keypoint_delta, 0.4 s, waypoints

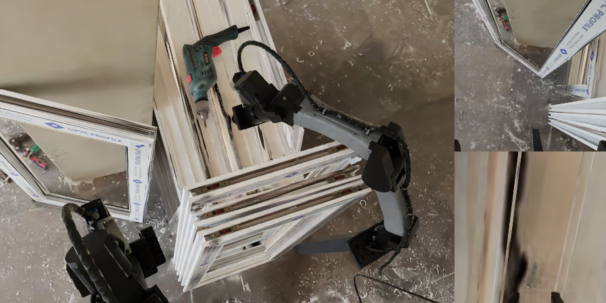R 239 981 396, -23 95 20, 91 13 40, 23. L -52 691 31, -22 86 45, 90 -1 44, 93. Camera 1612, 20 94 28, 98 -21 0

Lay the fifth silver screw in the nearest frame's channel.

R500520497492498500500501504 L500500500
